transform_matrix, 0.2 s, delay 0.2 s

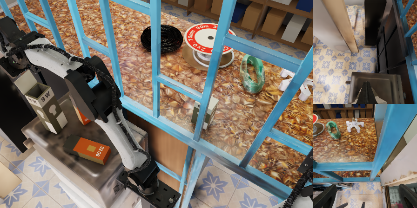R 188 -218 325, 83 -2 -55, -2 -100 0, 94. L 9 737 258, -5 74 -67, 100 6 -1, 0. Camera -231 -22 828, 52 36 -78, 57 -82 0
right matrix: 0.553 -0.024 0.833 0.188 -0.017 -1.000 -0.018 -0.218 0.833 -0.004 -0.553 0.325; gripper: 0.094
left matrix: -0.030 0.998 -0.050 0.009 0.665 0.057 0.744 0.737 0.746 -0.011 -0.666 0.258; gripper: 0.000

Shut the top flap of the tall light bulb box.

right matrix: 0.553 -0.023 0.833 0.188 -0.017 -1.000 -0.017 -0.218 0.833 -0.004 -0.553 0.325
left matrix: -0.056 0.997 -0.060 0.004 0.659 0.082 0.747 0.750 0.750 0.002 -0.662 0.248
